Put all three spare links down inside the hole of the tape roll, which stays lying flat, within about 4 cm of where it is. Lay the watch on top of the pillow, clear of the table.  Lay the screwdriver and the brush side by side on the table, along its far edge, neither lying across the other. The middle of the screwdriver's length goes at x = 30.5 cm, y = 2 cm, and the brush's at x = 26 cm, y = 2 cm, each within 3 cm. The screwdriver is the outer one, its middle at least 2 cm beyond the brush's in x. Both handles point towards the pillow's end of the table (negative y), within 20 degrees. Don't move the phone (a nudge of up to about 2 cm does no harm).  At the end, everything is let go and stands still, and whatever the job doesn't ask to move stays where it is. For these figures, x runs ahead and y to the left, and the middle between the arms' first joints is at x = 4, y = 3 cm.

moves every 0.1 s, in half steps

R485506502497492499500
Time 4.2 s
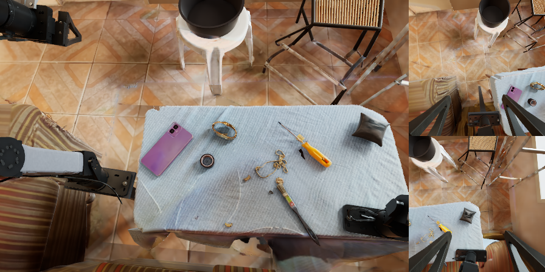C568 R620604322505590544599501485092 L403602357510588546598499481092

R469514502494482501500
R446524503491476501492
R433530504491472501492
R421534504490474499492
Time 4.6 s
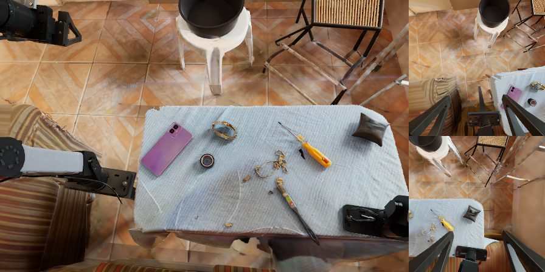C568 R611609323499592540600502498084 L403602357510588546598499481092

R421532504495478499500
R424526504498482497500
R426524503501488497495
R427520505501490497495
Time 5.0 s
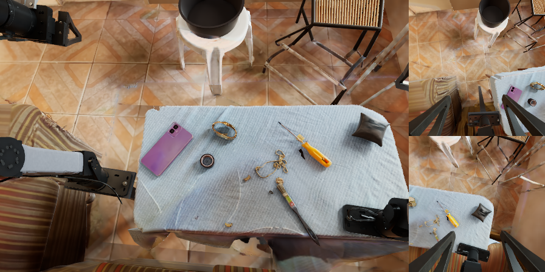C568 R599615324494594534599503512079 L403602357510588546598499481092

R427520505501492497500
R455510505
R455516505502498496500
R449522508501496497500
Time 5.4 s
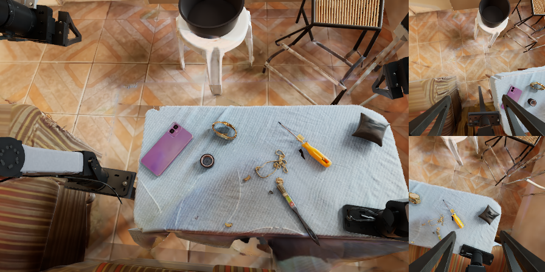C568 R587619324492594533598502519077 L403602357510588546598499481092

R428532507498490497500
R449522508
R451524512498496497492
R447526512498496497492
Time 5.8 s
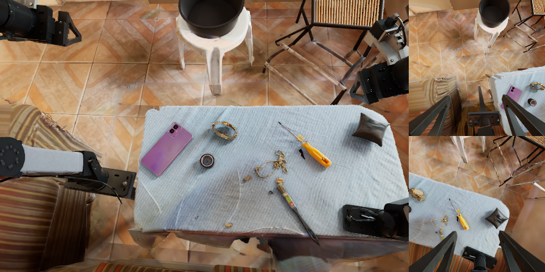C568 R577623325490595530596502526071 L403602357510588546598499481092

R428534511497490495495
R449528508498494497500
R450528510498496497495
R446526510498494497500
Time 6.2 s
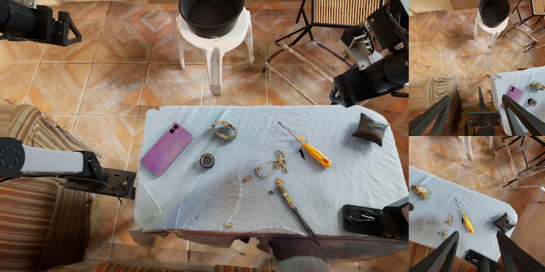C568 R567628325489596527594502533066 L403602357510588546598499481092

R425534511497488495500
R445524509498492497500
R447518512501494497500
R442514515502494496500
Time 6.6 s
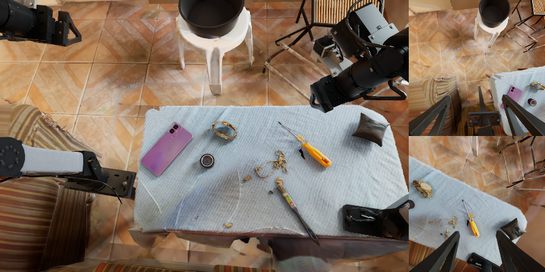C568 R557634325489597523592502540065 L403602357510588546598499481092

R423522514501488497500
R440512516502492499500
R441508518503494498492
R435506519504492500492
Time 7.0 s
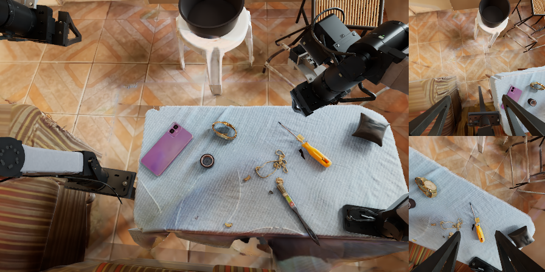C568 R547639326489598519589501546059 L403602357510588546598499481092

R416514518502488499500
R440512512502492499500
R441512513502492499495
R436512514502490499495
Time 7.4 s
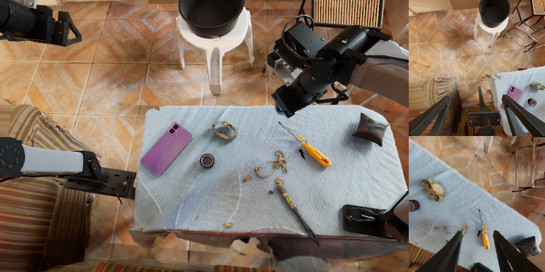C568 R538643327489598517586501552055 L403602357510588546598499481092

R417518516501486497500
R437514511501490497500
R439516507501490497500
R438514508499490498500
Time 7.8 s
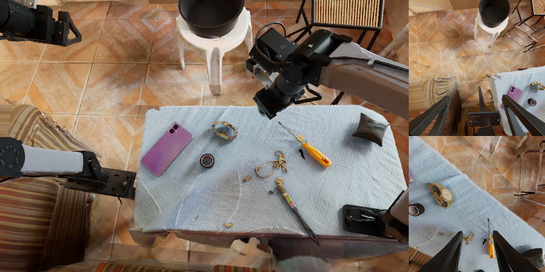C568 R526647329488598515581501558053 L403602357510588546598499481092

R419520512499486498500
R440518504498488497500
R443522498496486493492
R442520499496486493492
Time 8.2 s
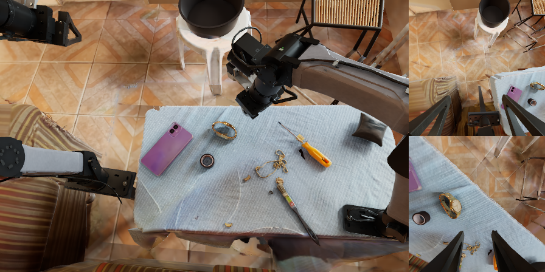C568 R515651331487598515578501562047 L403602357510588546598499481092

R433522499496484493500
R455524489492484491500
R469524483491484489500
R479518484491484489500
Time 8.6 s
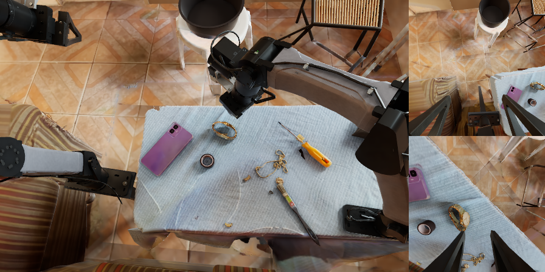C568 R505655333487598515574500567045 L403602357510588546598499481092

R478516485491482489500
R481518483490484490500
R491516480490486490500
R497514479489484488500
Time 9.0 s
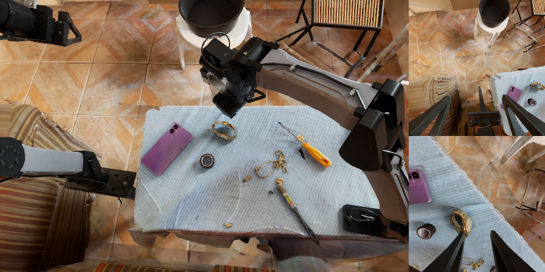C568 R501657334488598513570499571045 L403602357510588546598499481092

R497514479490482487500
R492514479490480487500
R498516476489482488500
R502518476488478486500
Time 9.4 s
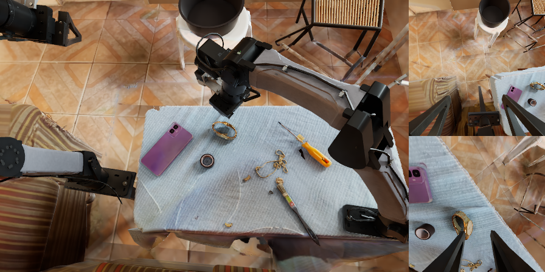C568 R499658334489599512565498576045 L403602357510588546598499481092

R506518474488474486500
R507514475489478488500
R508510474489484488500
R509506476490490490500
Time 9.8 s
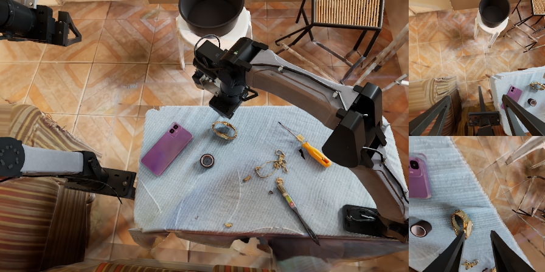C568 R499659334490599509559498581045 L403602357510588546598499481092

R508504477491492492500
R509506476491494492500
R508508477492494493500
R505508481493496492500
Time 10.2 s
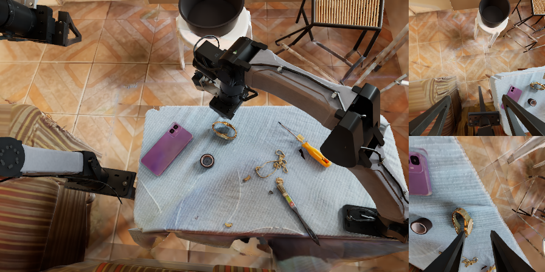C568 R499660333492599507557499582045 L403602357510588546598499481092

R505506485495496496500
R504504491
R505502497
R504500500
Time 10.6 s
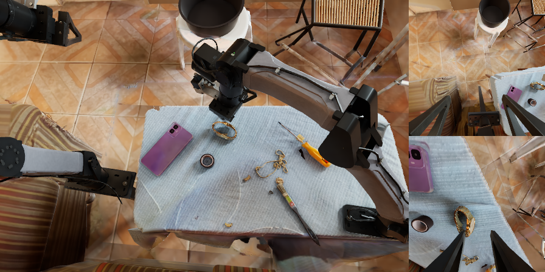C568 R499660331493600506556499583045 L403602357510588546598499481092

R504500500
R504500500
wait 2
R501496502
R499494503
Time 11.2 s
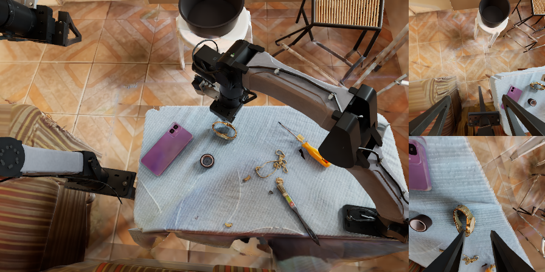C568 R500661331494600505556499583045 L403602357510588546598499481092

R499494503
R498492504
R498492504
R498492504
R498492504
R498492504
R498492504
R498492504
R496496493500500500500
R494500482499498498500
R493500476
R492498466498496497500
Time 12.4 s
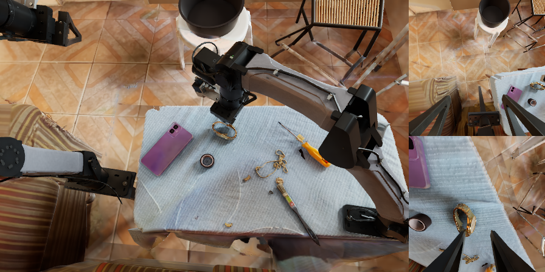C568 R500662329496600503555500583045 L403602357510588546598499481092

R490496467
R491496473499498498500
R497506483498500497500
R498516492
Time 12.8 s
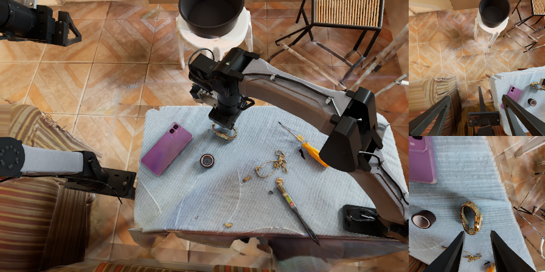C568 R500662326497600502553500585045 L403602357510588546598499481092

R499522494497502495500
R499522494497502495500
R497522495
R497528495497502495500
R499534494496502493500
R499536494496502493500
R499540494495502491500
R499544494495502491500
R499542494495502491500
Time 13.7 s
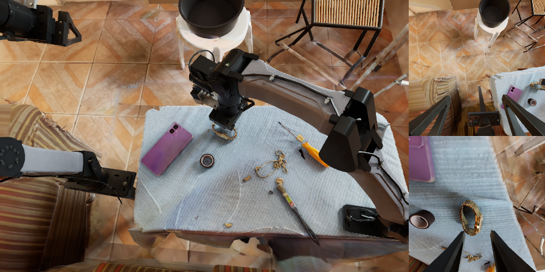C568 R500663325498600502553500585045 L403602357510588546598499481092

R499542494495502491500
R499540494495502491500
R499540494495502491500
R499540494495502491500
R499538494496502493500
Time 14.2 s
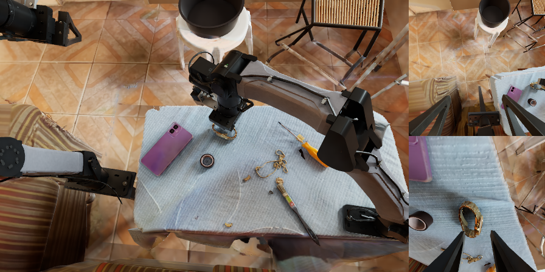C568 R500666325499600501553500585045 L403602357510588546598499481092

R499530494496502493500
R497514495
hold
R502496499
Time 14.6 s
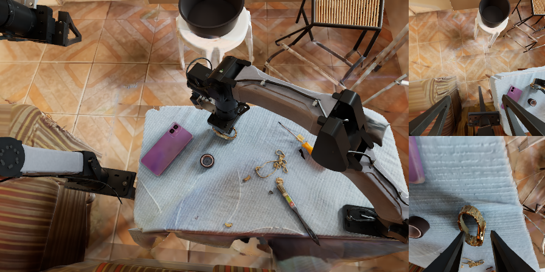C568 R499669324501600499554500584045 L403602357510588546598499481092

R504496500
R504496500
R504496500
R504498500
R504500500
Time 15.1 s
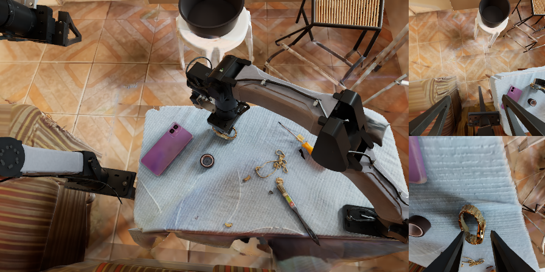C568 R499668324501600499554500584045 L403602357510588546598499481092

R503502498
hold
hold
hold
R503502501500500500460
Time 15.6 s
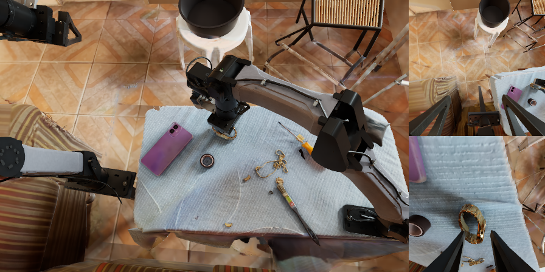C568 R500668324501600499554500584034 L403602357510588546598499481092

R503502501500500500460
R503502501500500500478
R502502499500500500489
R502502499500500500489
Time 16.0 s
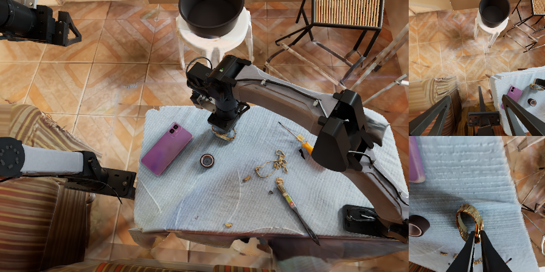C568 R500668325502600500554499584012 L403602357510588546598499481092

R502502499500500500489
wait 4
R502494499
R502488499
R502472499
R502458499
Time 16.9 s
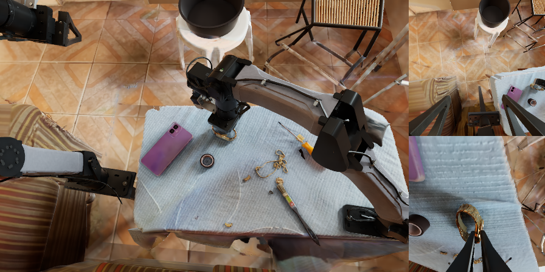C568 R500668324502600499554499584012 L403602357510588546598499481092

R504438500502500503490
R505430501504500507490
R540428498501502502490
R566408499500502500490
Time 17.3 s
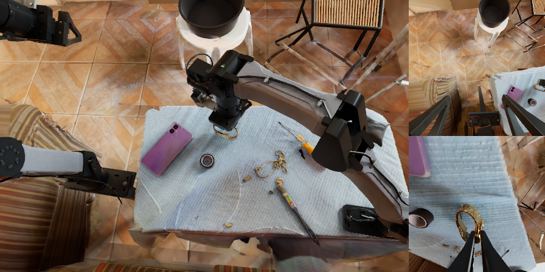C568 R502664323504600498554499584012 L403602357510588546598499481092

R586408501502504503490
R591416505504504507490
R589438506505502509490
R572456514510500513490
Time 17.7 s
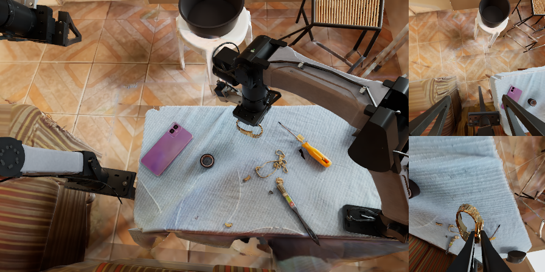C568 R520657322508600494558500581012 L403602357510588546598499481092

R567466517511500515490
R539466519513498515490
R538462522514498517490
R544464521514498517490
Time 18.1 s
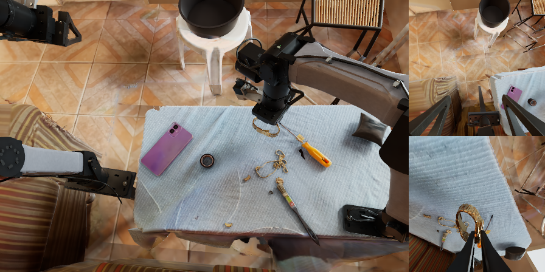C568 R531656322507600494560501580012 L403602357510588546598499481092

R565466516512500514490
R549464520512500514490
R548464523514498513490
R552468518514496513490
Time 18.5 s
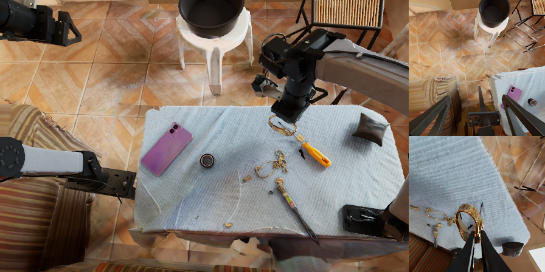C568 R542655322506600494562501578012 L403602357510588546598499481092

R570472513513498511490
R554468517513498511490
R553468520515498510490
R556472521515496510490
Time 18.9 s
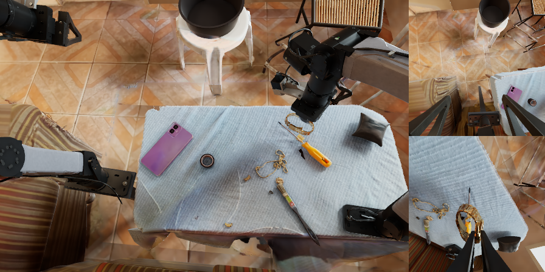C568 R553655322505600494565502576012 L403602357510588546598499481092

R572476514512498509490
R558472517512498509490
R557472518514496508490
R558474517514496508490
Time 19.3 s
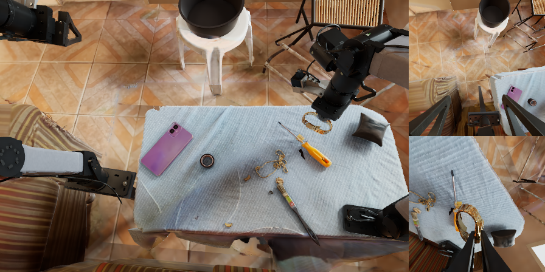C568 R566654322503600494567503575012 L403602357510588546598499481092

R573476511513496506490
R557474515513496506490
R557476515513494506490
R562478515512494505490
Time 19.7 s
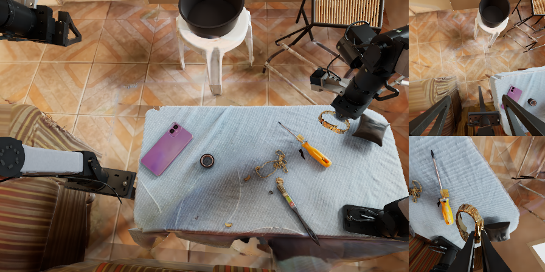C568 R577654322502600494568503573012 L403602357510588546598499481092

R578480511512496505490
R561478513514496504490
R561476513514494504490
R564478514513494502490
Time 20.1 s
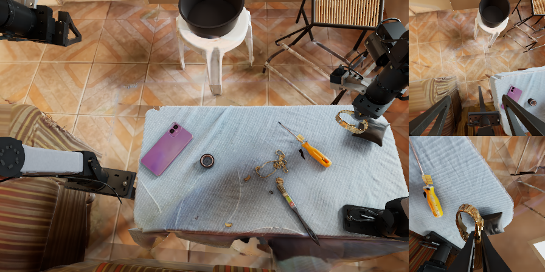C568 R589653322501600493570504571012 L403602357510588546598499481092

R574480513513496502490
R564482511513496502490
R551484512513494502490
R542488513513492499490
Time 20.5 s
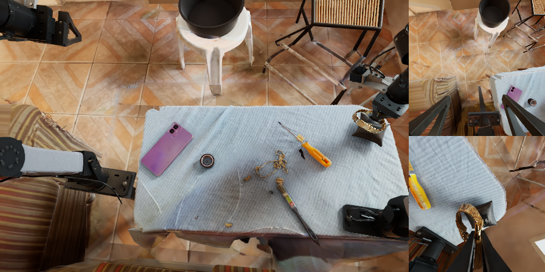C568 R599654322500600493572505569012 L403602357510588546598499481092

R538488515513494499490
R536490514513496499490
R528486516513496499490
R521490516513496499490
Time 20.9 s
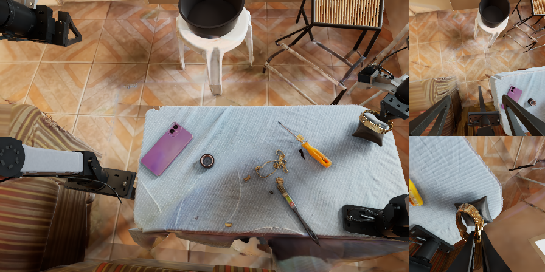C568 R604655322500600494572505569012 L403602357510588546598499481092

R518492515511496498490
R517496513511498498490
R515498514511500498490
R512500514511502498490
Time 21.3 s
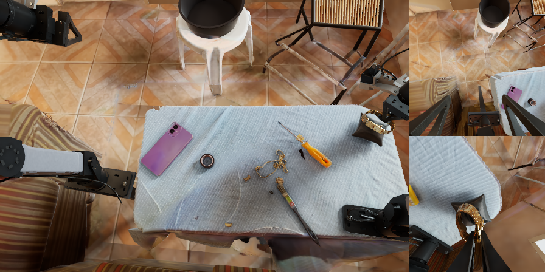C568 R606656322500600494573504568012 L403602357510588546598499481092

R511502515511504498490
R507498517511502498490
R507494517511502498490
R506490518511500498490
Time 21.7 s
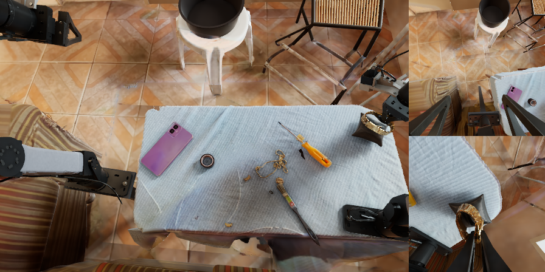C568 R606657322500600495573504568012 L403602357510588546598499481092

R505490516511500498490
R506490515509500499490
R505490513509500499490
R505488513509500499490
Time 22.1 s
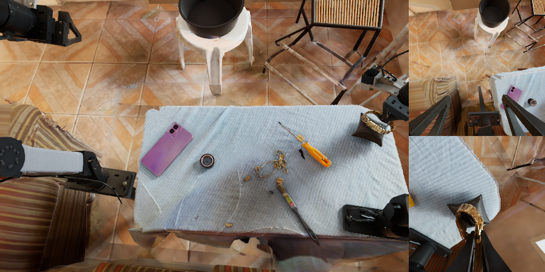C568 R607657323500600496574503567012 L403602357510588546598499481092

R502488511508500498490
R501488509506500499490
R501490506
R500492504
